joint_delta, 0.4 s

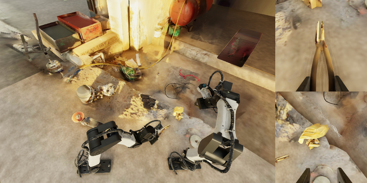R joints -30 81 85 -71 -19 -36, 295 -388 243, 48 9 -87, 17 -98 -1, 39. L joints -67 108 43 29 -5 -3, 189 -134 33, 39 -71 -58, -88 -48 -1, 34. Camera -120 35 873, 64 -4 -77, -3 -100 2

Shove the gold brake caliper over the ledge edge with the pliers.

R500500500500500500501 L500502487490513498466
